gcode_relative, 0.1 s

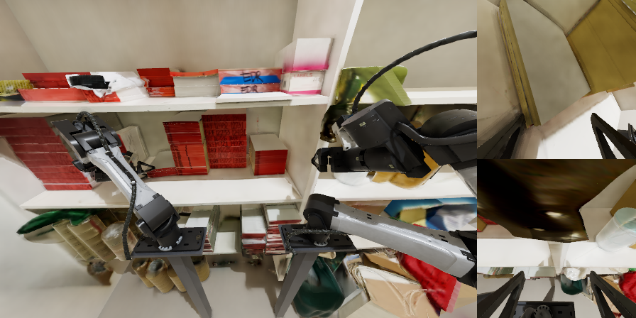R 109 -274 224, 84 0 -55, 0 -100 1, 93. L 333 475 44, 68 -60 -41, -23 -72 66, 92. Camera -242 12 443, 86 -1 -50, -2 -100 -2

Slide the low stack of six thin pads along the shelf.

T2 G91 G1 X-1.9 Y0.6 Z0.2 A-0.1 B0.2 C0.1 S91.6
